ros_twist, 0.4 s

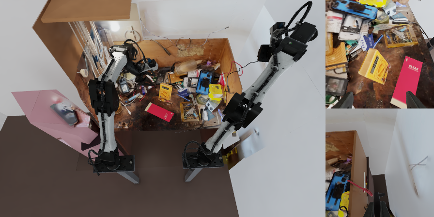R 377 -496 361, 77 -9 -64, -12 -99 -1, 8. L 402 12 183, -11 -75 -65, -99 13 1, 65. Camera -193 -33 889, 50 0 -87, -4 -100 -2

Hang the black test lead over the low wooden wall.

right_twist: {linear: {x: -0.002, y: -0.028, z: -0.135}, angular: {x: 0.12, y: 0.37, z: 0.01}}
right_gripper: {position: 0.000}
left_twist: {linear: {x: 0.000, y: 0.000, z: 0.000}, angular: {x: 0.00, y: 0.00, z: 0.00}}
left_gripper: {position: 0.066}
